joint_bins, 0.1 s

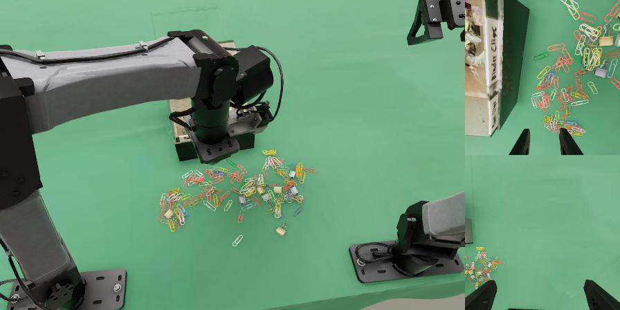R joints -13 77 98 -85 -6 -12, 273 -352 297, 45 3 -90, 1 -100 -2, 92. L joints -57 103 84 -68 -8 14, 209 38 108, 16 4 -99, -93 -33 -17, 32. Camera -151 33 622, 56 -6 -82, -10 -99 0

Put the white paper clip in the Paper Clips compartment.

128 128 128 128 128 128 255 123 128 126 129 131 118 92
